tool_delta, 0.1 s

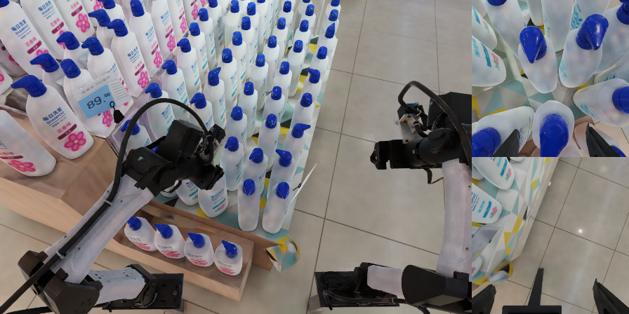R 384 592 374, 1 89 46, 100 -2 2, 92. L -75 640 378, 40 79 46, 76 0 -65, 61. Camera 895, -1 84 54, 100 2 0

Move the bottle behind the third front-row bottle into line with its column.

R500500500500500500500 L545492500503503497501
